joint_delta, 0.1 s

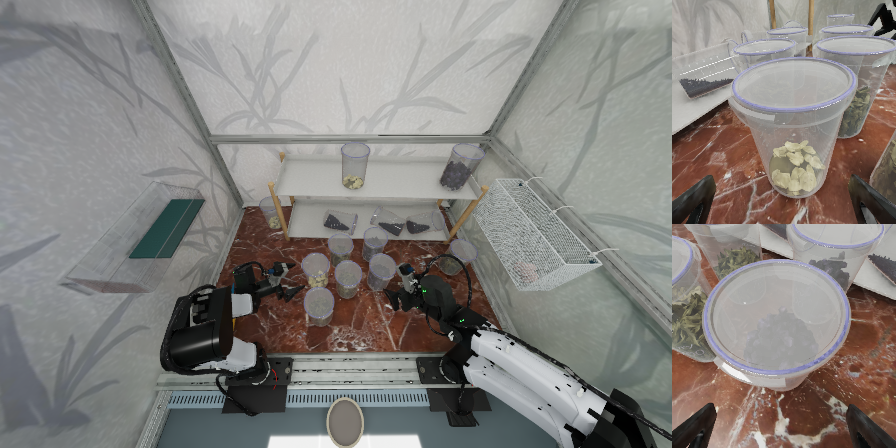R joints 33 47 20 -9 1 0, 239 -153 113, 69 43 -59, 52 -85 -1, 92. L joints 13 89 18 32 72 41, 283 206 96, 46 -86 -20, -89 -46 -7, 93. Camera -53 61 802, 64 0 -77, -1 -100 0

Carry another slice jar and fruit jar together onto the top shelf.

R504499494504501495501 L500502492479500496501
